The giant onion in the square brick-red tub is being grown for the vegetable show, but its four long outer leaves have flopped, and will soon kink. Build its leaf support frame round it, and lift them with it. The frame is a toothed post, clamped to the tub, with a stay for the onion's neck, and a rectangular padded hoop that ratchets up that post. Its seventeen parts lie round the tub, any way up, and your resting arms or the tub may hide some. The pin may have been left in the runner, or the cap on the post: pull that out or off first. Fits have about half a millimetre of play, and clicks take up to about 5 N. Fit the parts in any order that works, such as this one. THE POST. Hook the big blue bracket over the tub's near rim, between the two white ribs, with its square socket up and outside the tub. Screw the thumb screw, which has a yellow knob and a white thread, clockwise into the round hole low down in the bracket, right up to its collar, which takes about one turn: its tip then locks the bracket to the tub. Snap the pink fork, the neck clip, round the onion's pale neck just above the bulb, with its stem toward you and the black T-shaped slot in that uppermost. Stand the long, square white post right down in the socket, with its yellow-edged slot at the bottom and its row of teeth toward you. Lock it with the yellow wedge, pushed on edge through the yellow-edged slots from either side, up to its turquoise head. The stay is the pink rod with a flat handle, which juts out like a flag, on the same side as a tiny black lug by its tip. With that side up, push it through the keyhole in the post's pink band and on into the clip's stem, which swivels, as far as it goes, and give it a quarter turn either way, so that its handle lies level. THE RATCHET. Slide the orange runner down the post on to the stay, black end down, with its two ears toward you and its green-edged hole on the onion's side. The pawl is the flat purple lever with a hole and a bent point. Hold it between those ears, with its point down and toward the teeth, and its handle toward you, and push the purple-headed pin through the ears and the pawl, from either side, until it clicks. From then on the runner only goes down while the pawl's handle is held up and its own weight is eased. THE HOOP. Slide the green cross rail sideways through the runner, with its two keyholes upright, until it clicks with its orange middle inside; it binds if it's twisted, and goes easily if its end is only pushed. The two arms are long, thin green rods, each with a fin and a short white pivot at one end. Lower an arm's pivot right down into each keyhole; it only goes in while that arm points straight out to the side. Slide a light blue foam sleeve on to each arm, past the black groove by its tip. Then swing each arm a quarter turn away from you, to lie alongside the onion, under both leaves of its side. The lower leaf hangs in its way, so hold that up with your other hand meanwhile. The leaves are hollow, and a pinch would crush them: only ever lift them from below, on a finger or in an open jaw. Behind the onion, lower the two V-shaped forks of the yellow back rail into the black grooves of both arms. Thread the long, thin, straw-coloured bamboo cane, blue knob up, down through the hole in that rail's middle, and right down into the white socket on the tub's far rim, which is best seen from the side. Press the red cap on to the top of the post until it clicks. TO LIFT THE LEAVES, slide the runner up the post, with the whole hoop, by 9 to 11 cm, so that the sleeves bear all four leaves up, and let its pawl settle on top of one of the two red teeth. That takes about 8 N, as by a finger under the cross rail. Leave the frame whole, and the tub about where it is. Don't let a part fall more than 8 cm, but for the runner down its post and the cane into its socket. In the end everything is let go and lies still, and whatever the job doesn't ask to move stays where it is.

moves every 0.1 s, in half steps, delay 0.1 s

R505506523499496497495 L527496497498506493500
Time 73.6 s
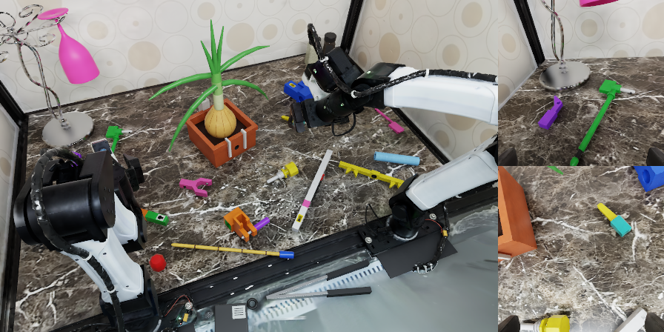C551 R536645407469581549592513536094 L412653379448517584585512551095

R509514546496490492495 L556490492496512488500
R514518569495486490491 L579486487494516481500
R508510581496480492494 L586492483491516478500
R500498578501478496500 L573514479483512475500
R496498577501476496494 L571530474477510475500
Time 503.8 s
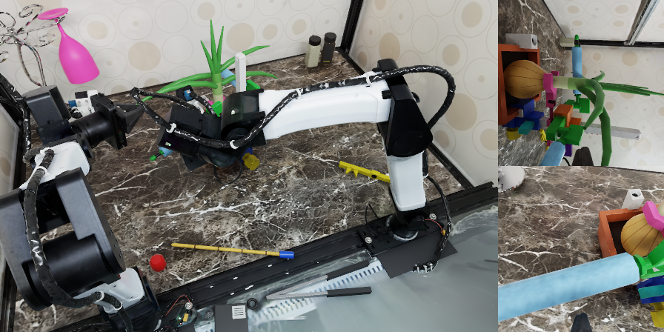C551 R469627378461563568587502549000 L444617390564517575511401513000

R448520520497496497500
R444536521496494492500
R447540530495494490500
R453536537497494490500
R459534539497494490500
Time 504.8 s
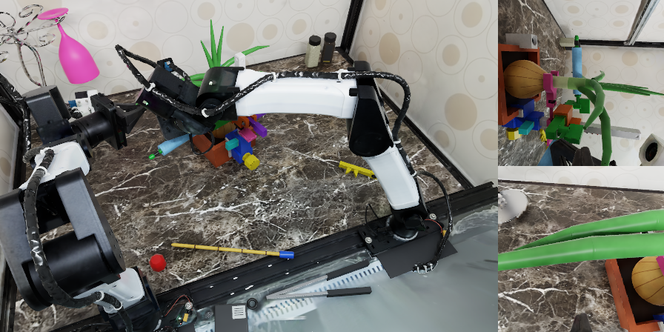C551 R458626392460562568588503548000 L444617390564517575511401513000

R482538515496494492500
R481538512496494492500
R480538510496494492500
R478536509496494494500
R480534510496494494500
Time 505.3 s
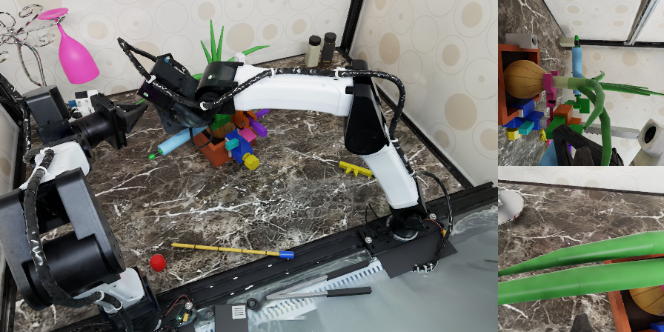C551 R458626396461563568587501549000 L444617390564517575511401513000

R482534504495494496500
R481534500497496497500
R480534495497496497500
R481534493497496497500
R481536493498496495500
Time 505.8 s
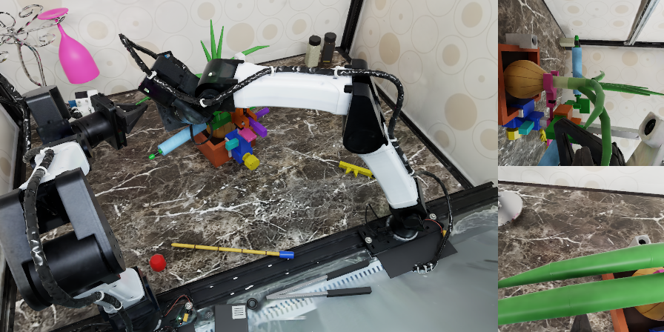C551 R458626397461563567587502549000 L444617390564517575511401513000

R481536493496496494500
R483532494498496495500
R489518496
R497502497
R498496499
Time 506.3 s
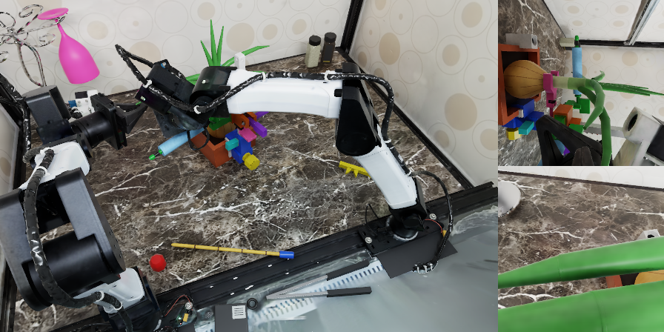C551 R456631397462565566587500550000 L444617390564517575511401513000

R498496499
R500496500
R500496500
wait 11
R502484494
R505472487
R514458479
R524456468499504496500
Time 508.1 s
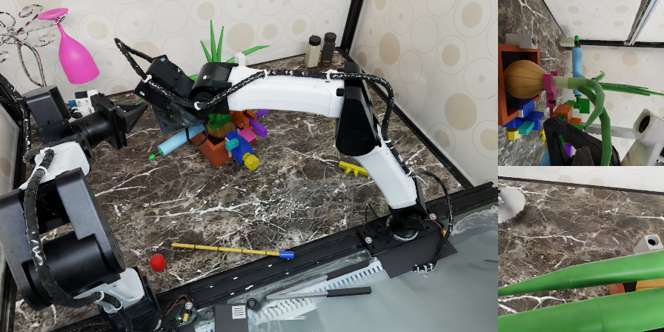C551 R455627397460563566586502550000 L444617390564517575511401513000

R542452464500510494500
R556446467500516494500
R577458480499524491500
R594460492501530492500
R599468507501534492500
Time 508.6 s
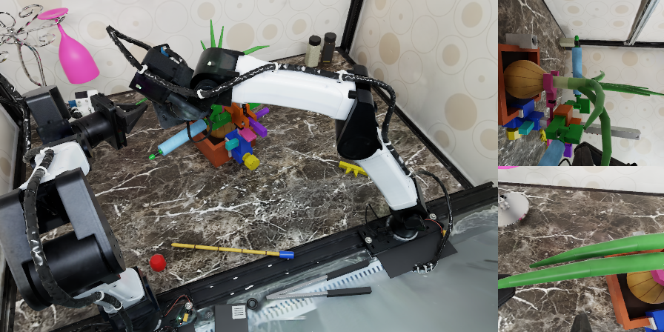C551 R461618391465565568590502545000 L444617390564517575511401513000

R597470515501532496500
R583476516503530497500
R571488521503524497500
R560498521501518496500
R554506521502514494500
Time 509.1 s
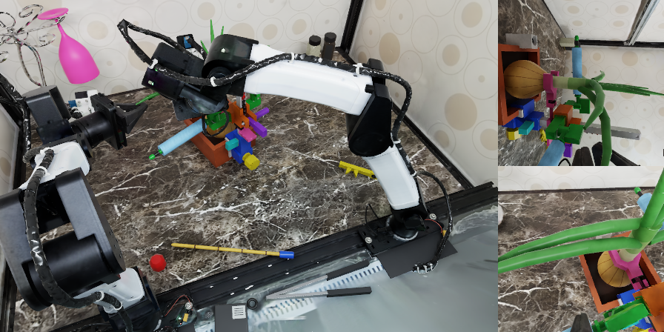C551 R472615392475565571594501533000 L444617390564517575511401513000

R548500521503512497500
R540494518502510501500
R529490514504508501500
R525494513504508501500
R523500512504506501500
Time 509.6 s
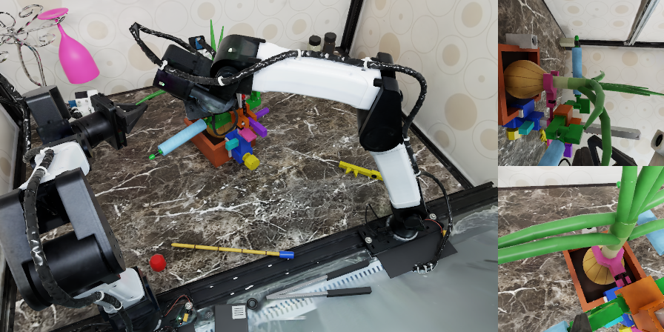C551 R476617395478566572595500530000 L444617390564517575511401513000

R526506511504506499500
R524500510504506501500
R519492511504506501500
R518488508504506501500
R520488509504506501500
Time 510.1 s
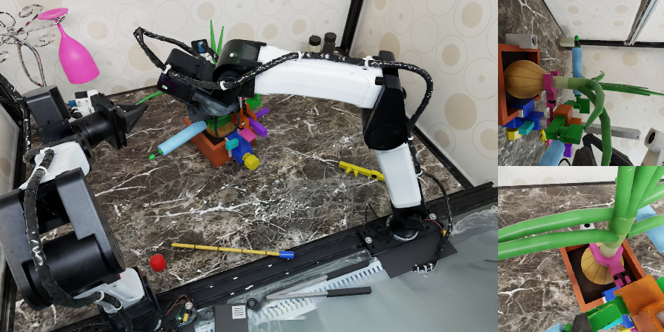C551 R477619395478566572596500529000 L444617390564517575511401513000

R521488507504506501500
R521488507504506499500
R518490508
R513494506
R509502503
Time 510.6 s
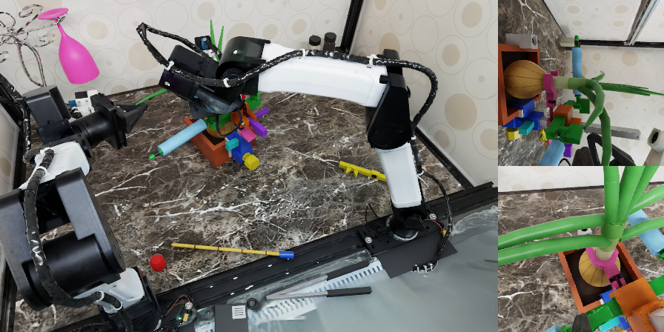C551 R478617396478564573596501527000 L444617390564517575511401513000

R506506500
R505506498
R503502499
hold
hold
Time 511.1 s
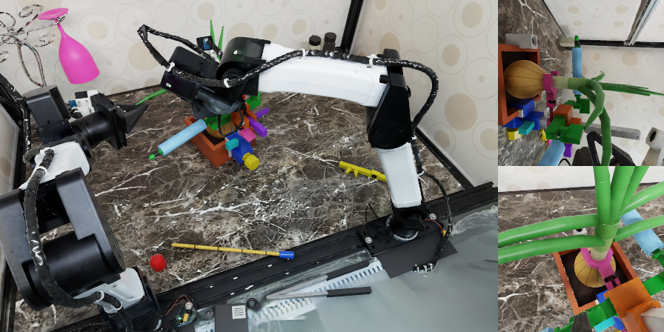C551 R479618396480565574596499527000 L444617390564517575511401513000

hold
hold
hold
hold
hold
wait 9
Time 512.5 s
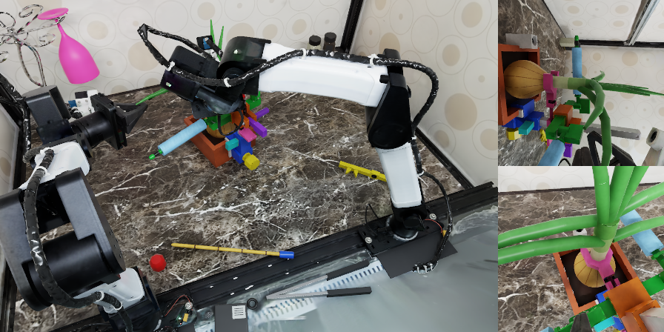C551 R479617396480565574596499527000 L444617390564517575511401513000

hold
R503506499
R504512499
R505514498
R503518499
R500522500
R498520499
R500520500
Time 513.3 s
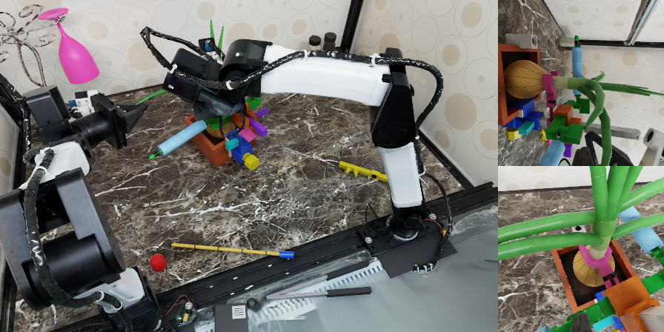C551 R480619396480565574596499527000 L444617390564517575511401513000

R498520499
R500522500
R500524500
R500526500
R500530500
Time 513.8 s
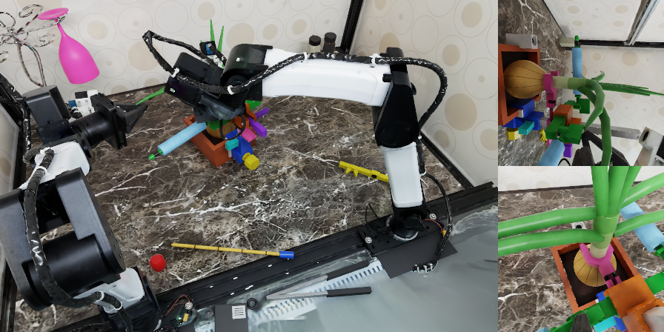C551 R480620396479564574596502526000 L444617390564517575511401513000

R501528498
R501528498
R501528498496500494500
R501530498496500494500
R501530496496498494500
R501528496496498494500
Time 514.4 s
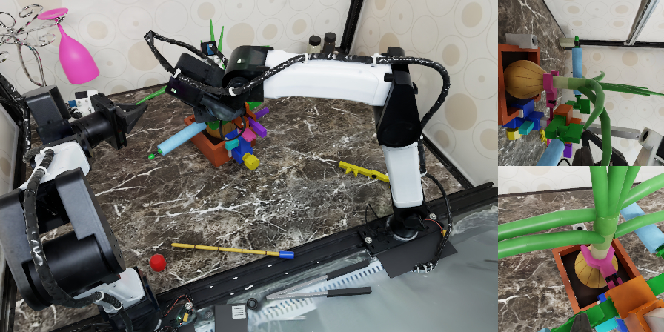C551 R480620396478563575597503526000 L444617390564517575511401513000

R501526496496498494500
R500500500500500500500
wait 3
R500490500
R500480500
R499470491
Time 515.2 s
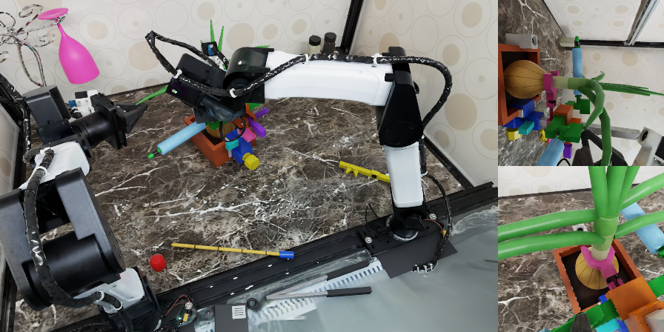C551 R480620396478563575597502526000 L444617390564517575511401513000

R497460484
R493466466510492501500
R492476449519484500500
R486492430528478504500
R482480424535476516500
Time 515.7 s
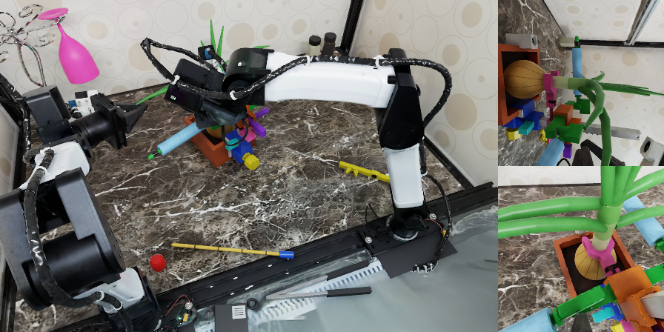C551 R481624387476563574593493536000 L444617390564517575511401513000

R468472434539478528500
R455466446536482536500
R452460466532488536500
R454464480526492535500
R462464489521494531500
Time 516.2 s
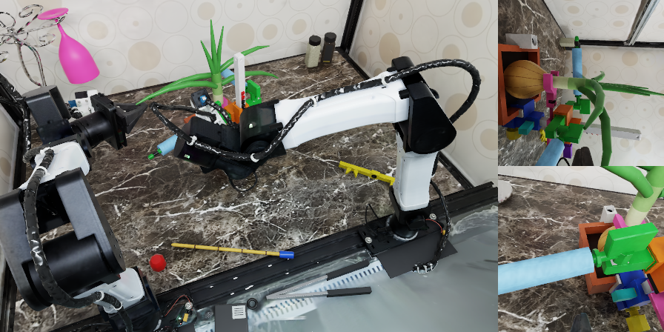C551 R477630376462551578587492548000 L444617390564517575511401513000

R467466491517496529500
R473460493514498526500
R476462496512500525500
R479464499509502522500
R484472503508502520500
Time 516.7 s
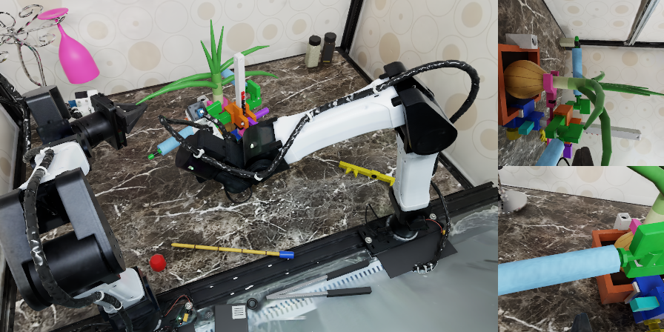C551 R473633375456544578586495551000 L444617390564517575511401513000

R484474503507502517500
R489478502505502515500
R488480504505504515500
R487484506505504515500
R487484506504504512500
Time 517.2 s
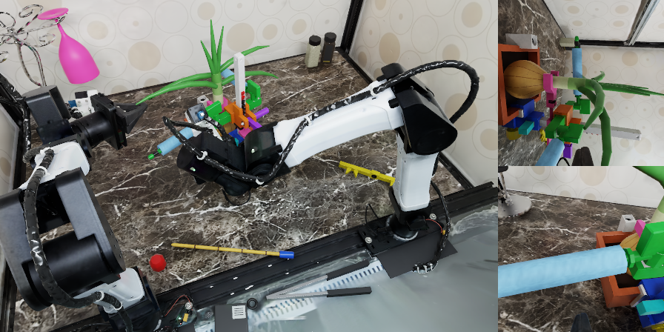C551 R472633375454542578586497552000 L444617390564517575511401513000

R488482504505504510500
R489482502505504510500
R490482503505504510500
R490482505505504510500
R490484505506504508500
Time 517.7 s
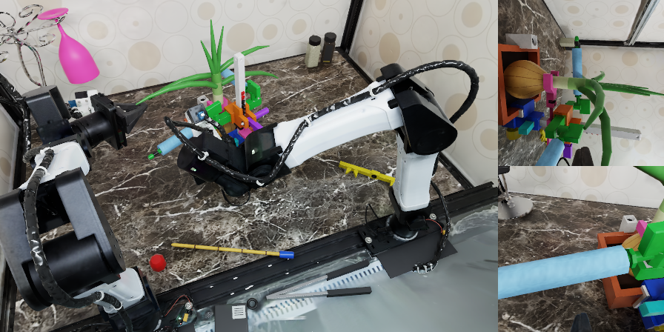C551 R472633375453541578586498552000 L444617390564517575511401513000

R492486504504504508500
R495488502502502505500
R497488503
R497490501
R498492499
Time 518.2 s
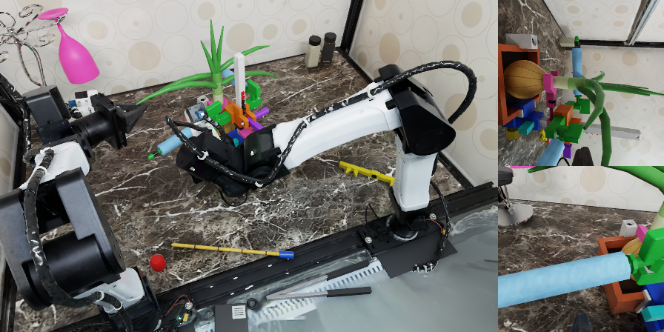C551 R471632376453539580586500551000 L444617390563517575511401513000

R498494499
R500494500
R500494500
R498494499
R498494499
R500496500
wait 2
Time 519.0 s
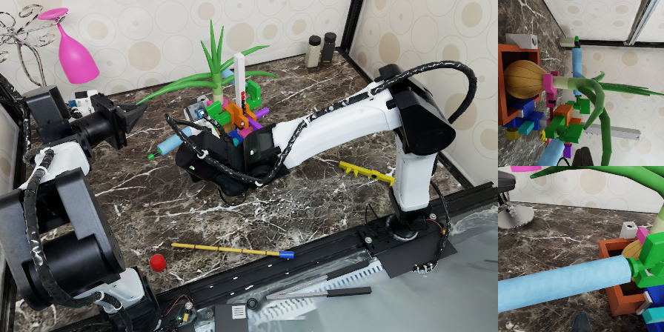C551 R471631376453538580586500551000 L444617390563517575511401513000

hold
R497500503
R493502508
R488502511
R483502513
R480506514
R479514512
R483518507
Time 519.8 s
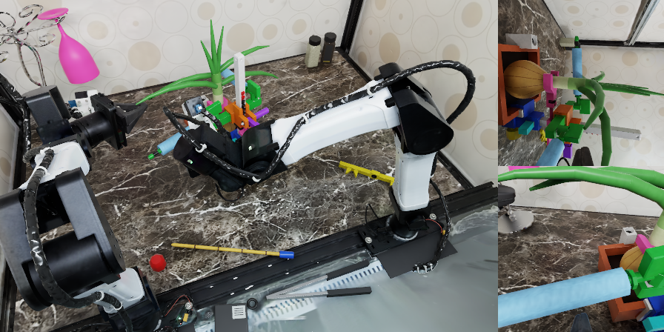C551 R469630378454537580587500550000 L444617390563517575511401513000

R481518506
R478514507
R475512510
R475514510
R475514510
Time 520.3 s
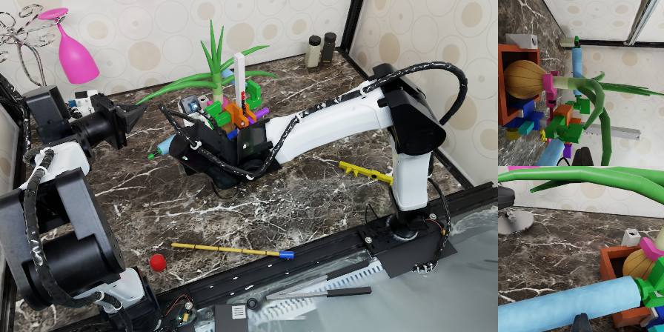C551 R467630380454537580587500550000 L444617390563517575511401513000

R478516509
R477516511
R477516511
R476514513
R477514511
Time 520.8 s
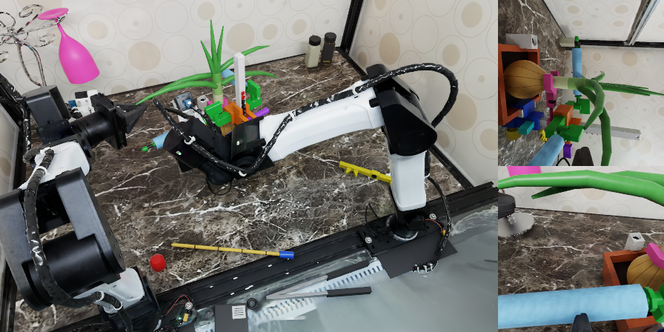C551 R464630382454537580587500550000 L444617390563517575511401513000

R479514512
R478514514
R478514514
R478514514498498499500
R479514512
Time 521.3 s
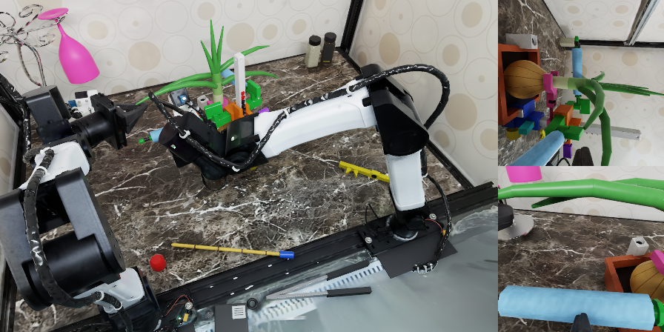C551 R462630385454537581587500550000 L444617390563517575511401513000

R481516512
R480516514
R481514517
R481514517
R481514517
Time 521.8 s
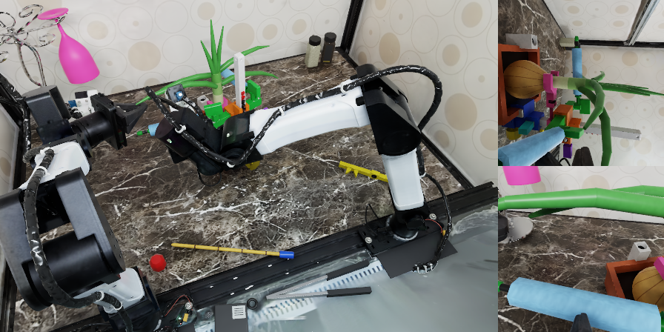C551 R460630388454537581587500549000 L444617390563517575511401513000

R482514511
R483516511
R483516513
R484516516
R483514519
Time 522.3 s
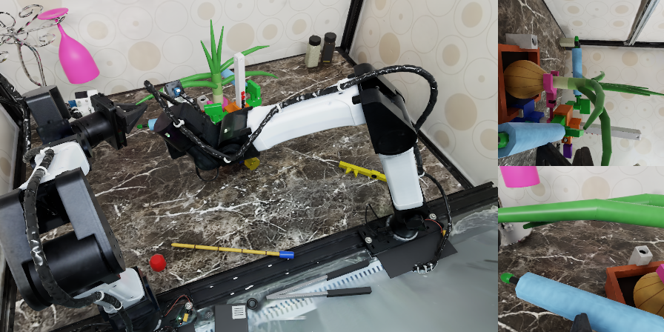C551 R459630391454537581587500549000 L444617390563517575511401513000

R483514517
R484514516
R486514516
R488516517
R487516519
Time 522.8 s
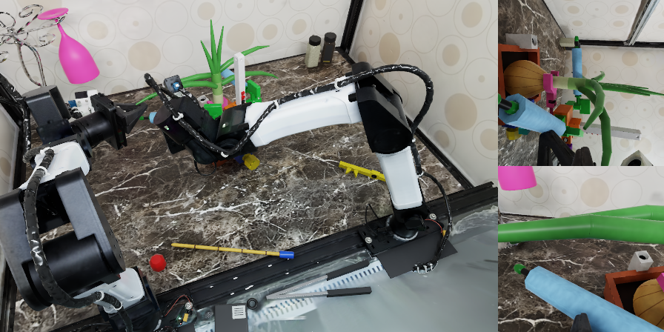C551 R458629394455537581587500549000 L444617390563517575511401513000

R487516519
R487516512
R487514506
R487514502
R487514500
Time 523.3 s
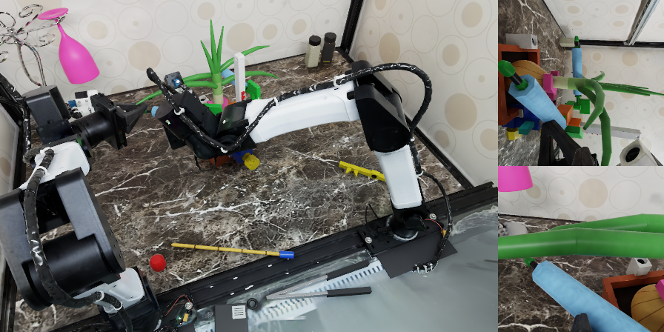C551 R458630396455538581587500549000 L444617390563517575511401513000

R487514500
R487514500
R491514501
R496508501
hold
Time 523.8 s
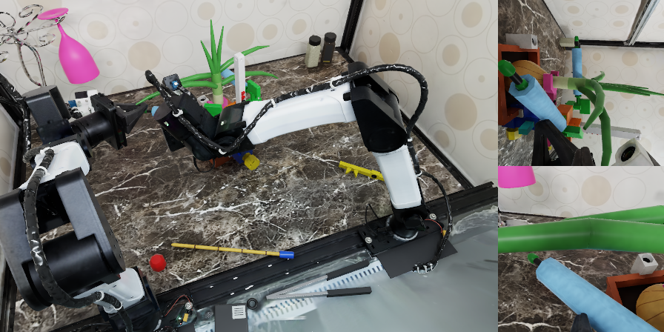C551 R457631396453538580586500550000 L444617390563517575511401513000

hold
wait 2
R503496503502502501500 L504500499502502501500
R505488504504504501500 L509500499
R505490504 L507500498
R505490504 L507500498
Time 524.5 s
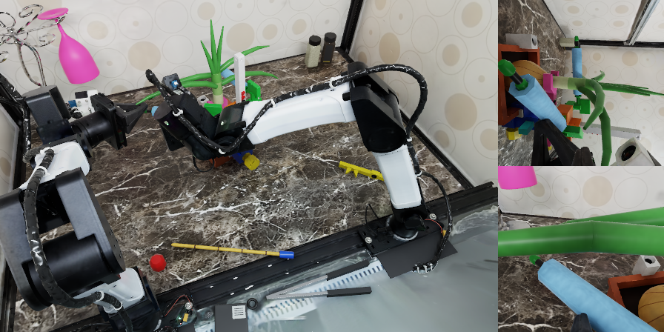C551 R456631396453538580586501551000 L444617390564517575511401513000

R513490481 L501524498
R520490456502502501500 L494548498
R534490433 L494568498
R549488413 L494574498
R548476428 L497550497502502501500
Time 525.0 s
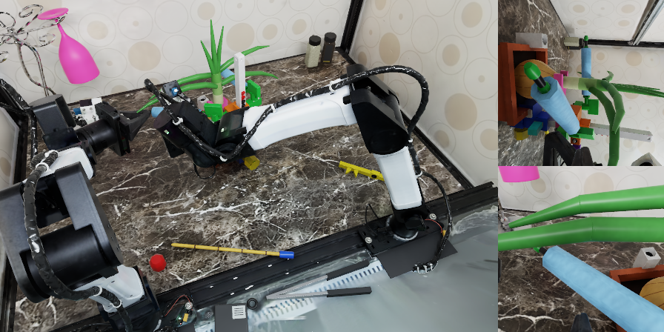C551 R458634389453539579585498552000 L444626390564518575510402515000

R564464444501506504500 L499538497506502502500
R578468453501508504500 L502534501508502503500
R592476449502508501500 L506544500506502502500
R596478449500504500500 L508550503
R601480455499502497500 L509546505
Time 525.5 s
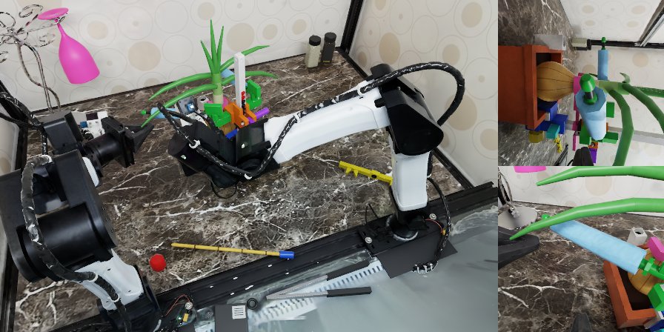C551 R470631376451539578584499554000 L443635390564518575510402515000

R607484467497502497500 L508544507
R609484479498500495514 L513544506
R611486486496498492508 L513544506
R611490492495496490505 L511544504
R579494492496496492500 L508530503
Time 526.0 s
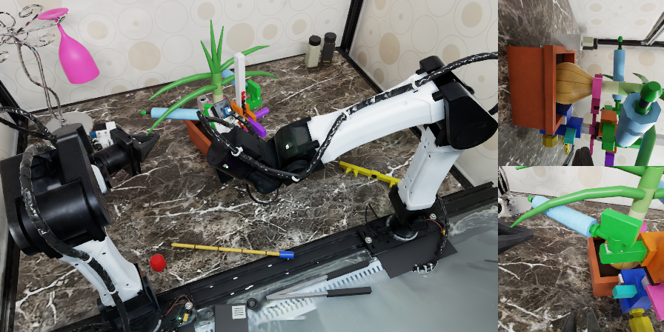C551 R487628373451542576584498555007 L445644391564518574511402514000

R578500489494492492506 L493514489
R583508487493490489506 L481502476
R600510486493488485500 L475502464500498500500
R605504490492488487507 L470498452
R604510494491486484507 L475492445
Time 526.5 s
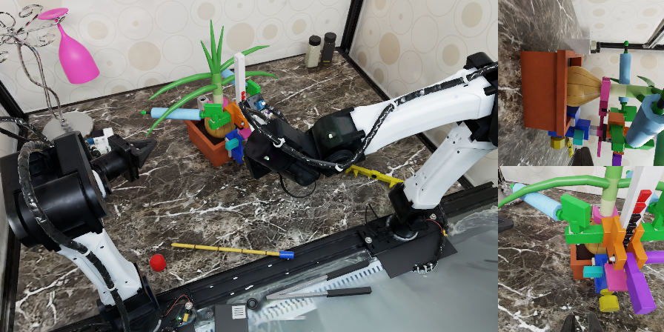C551 R502626372448547572581499559015 L441646389562518577511402514000

R608520495492486480500 L478490442497506501500
R580522496494488481500 L491496454496508499500
R578528500494488481507 L490488473497508497500
R585534504493488478507 L484476492499508497500
R603538508491486476500 L472464501501506498500
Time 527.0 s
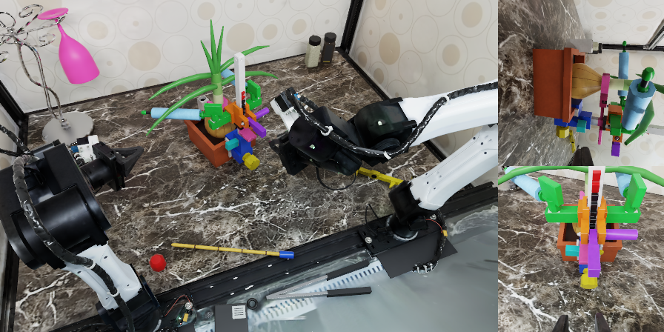C551 R517627372446553565576498565025 L435644383561520576513402515000

R579528504494488481500 L481472500
R577534504494486481507 L500480506498506495500
R580546502493482477507 L516488516494506494500
R597550508490480475500 L517480529493506495500
R573536502492482480500 L512484525493504495500
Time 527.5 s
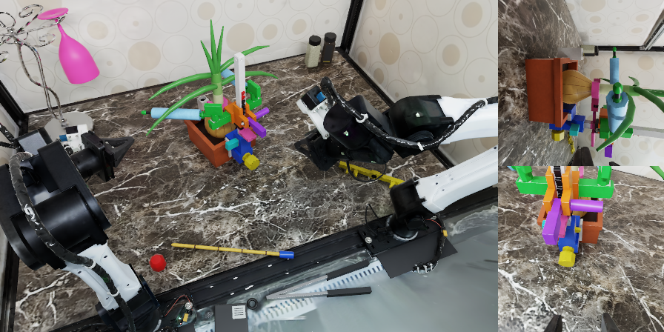C551 R532629376446559560573497569031 L432638387562519576515402512000

R569540497493480478507 L514488526493500495500
R572550495490476475507 L519494524492498493500
R588558503488476475500 L527490531491498495500
R566548493490478480500 L517490525495498496500
R559544482489470482500 L509488529
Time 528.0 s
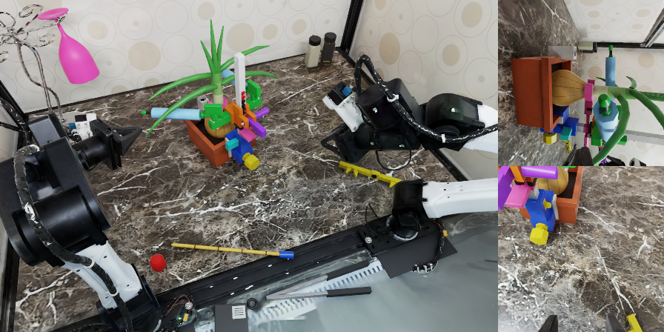C551 R548632382449564557572496569038 L437635391564521574514402515000

R556550479486464478500 L505490534
R579556492484468478500 L510490539
R548544477486464485500 L508492530
R533548465485454488500 L502494520
R528550463484448490500 L496496511
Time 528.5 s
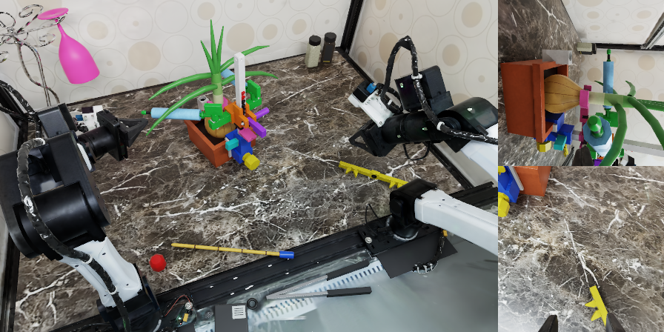C551 R562638385453573550566492574038 L439634396564521574514402516000

R552558478481458489500 L497498508
R525546471485458495500 L499498508
R513546469488454498500 L500498506
R513548475492454499500 L500498506
R532560486489464496500
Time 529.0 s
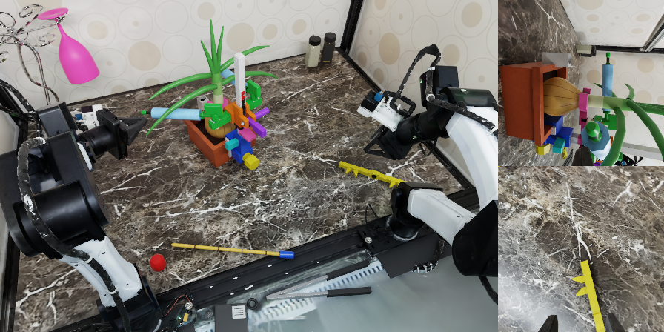C551 R574647387456581538557493582038 L438634397563521575513402516000

R515550482487470500500
R507542481492472499500
R503538484496476501500
R509540486493480502500
R506540487491484501500
